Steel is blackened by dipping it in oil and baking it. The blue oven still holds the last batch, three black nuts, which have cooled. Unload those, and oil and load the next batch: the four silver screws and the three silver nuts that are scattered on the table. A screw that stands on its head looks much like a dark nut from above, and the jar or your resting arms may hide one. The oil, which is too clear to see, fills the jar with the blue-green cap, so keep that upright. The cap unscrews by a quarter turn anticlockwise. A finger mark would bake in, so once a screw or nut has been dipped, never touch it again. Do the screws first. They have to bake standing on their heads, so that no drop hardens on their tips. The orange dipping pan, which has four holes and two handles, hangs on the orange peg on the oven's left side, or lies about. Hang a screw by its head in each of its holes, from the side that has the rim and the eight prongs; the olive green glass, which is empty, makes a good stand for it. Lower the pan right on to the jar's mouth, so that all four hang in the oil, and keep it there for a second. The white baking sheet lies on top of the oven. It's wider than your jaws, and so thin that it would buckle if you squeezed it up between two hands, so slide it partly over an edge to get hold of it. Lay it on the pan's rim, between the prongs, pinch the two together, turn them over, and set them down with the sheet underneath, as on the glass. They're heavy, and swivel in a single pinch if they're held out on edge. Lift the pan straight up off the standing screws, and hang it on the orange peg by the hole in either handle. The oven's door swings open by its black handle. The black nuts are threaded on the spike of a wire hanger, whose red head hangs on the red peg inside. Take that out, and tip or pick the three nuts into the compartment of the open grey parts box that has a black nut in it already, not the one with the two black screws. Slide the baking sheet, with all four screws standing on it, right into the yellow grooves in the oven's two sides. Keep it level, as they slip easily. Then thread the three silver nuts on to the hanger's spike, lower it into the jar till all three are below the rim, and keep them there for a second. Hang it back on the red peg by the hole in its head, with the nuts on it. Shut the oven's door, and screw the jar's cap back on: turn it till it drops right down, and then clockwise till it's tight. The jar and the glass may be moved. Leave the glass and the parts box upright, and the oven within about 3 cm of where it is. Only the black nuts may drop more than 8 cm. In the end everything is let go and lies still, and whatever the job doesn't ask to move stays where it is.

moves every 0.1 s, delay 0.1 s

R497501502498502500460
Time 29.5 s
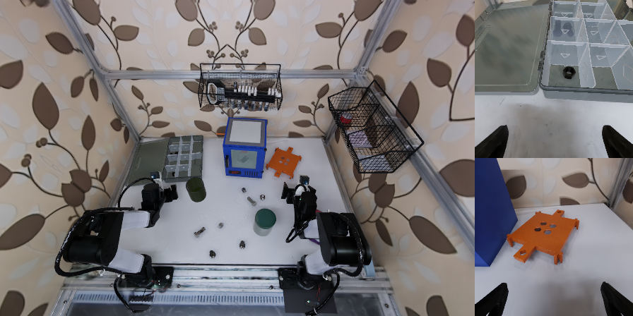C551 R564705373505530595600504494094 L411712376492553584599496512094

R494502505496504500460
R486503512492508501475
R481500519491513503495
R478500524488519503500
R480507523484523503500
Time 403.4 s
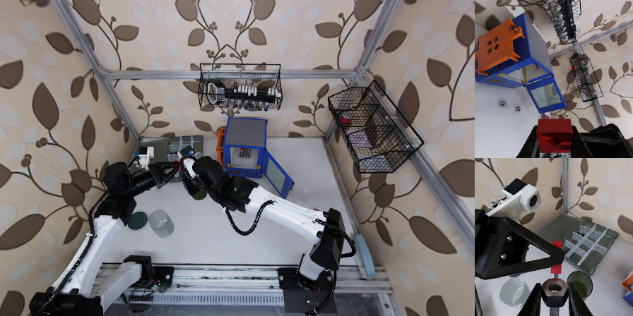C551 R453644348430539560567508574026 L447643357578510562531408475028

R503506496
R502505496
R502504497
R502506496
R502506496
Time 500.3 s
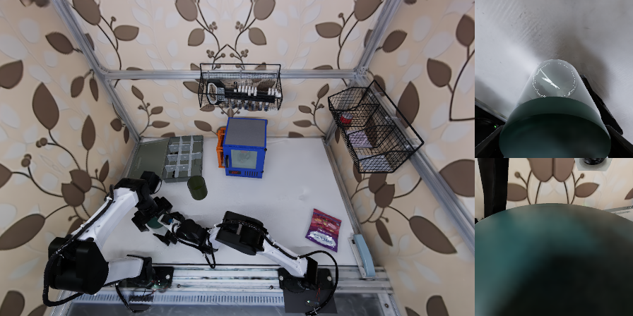C551 R413717329407514533533498594084 L417702330502600497567501574093

L497486504503500502500
L497488503
L498493500
L498497498499477501500
L498498498499454501500
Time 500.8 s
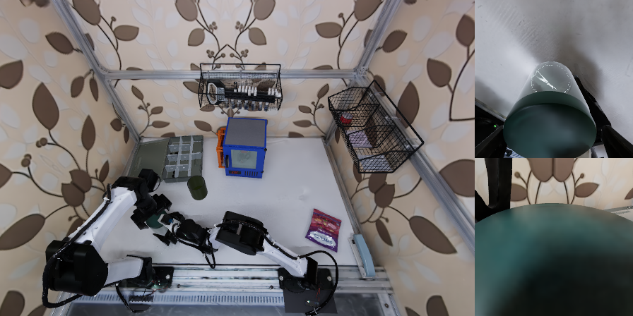C551 R413717329407514533533499594084 L417699332501600501565499576093

L498498499499434501500
L498498499500424501500
L498498499500442501500
L498498500500463501500
L498498500500480501500
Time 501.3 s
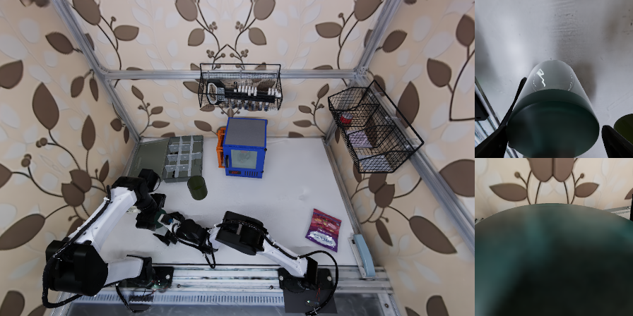C551 R413717329407514533533499594084 L416699332500600500506500600093

L498498500500489501500
L498498500500494501500
L499498500500496501500
L499498500
hold
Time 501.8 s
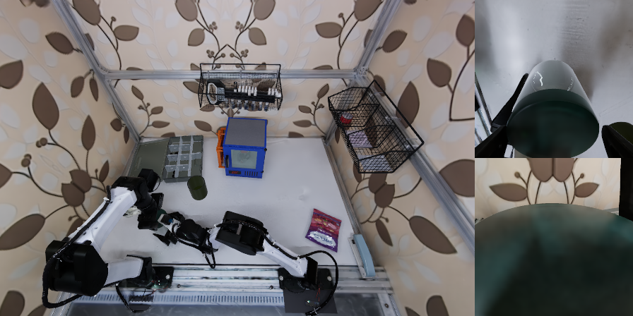C551 R413717329407514533533499594084 L416699332500600501494499600093

hold
hold
hold
hold
hold
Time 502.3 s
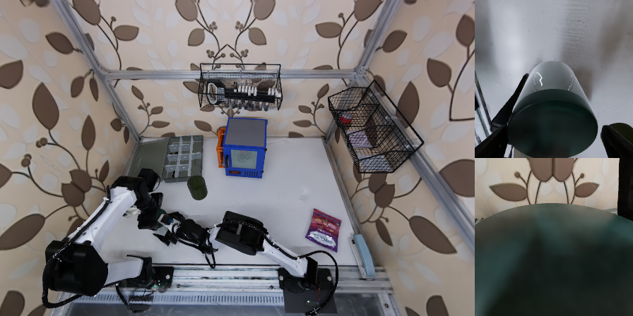C551 R413717329407514533533499594084 L416699332499600500492500600093

hold
hold
L500500500500501500460
L500500500500501500460
L500500501501501500460
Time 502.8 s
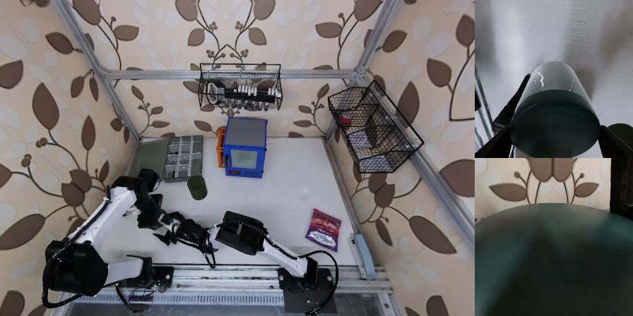C551 R413717329407515533533499594084 L416699331499600500492500600084

L500500501501501500460
L500500501501500500460
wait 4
L500501500500509500490
L500501500500518500490
L500501500499526500490
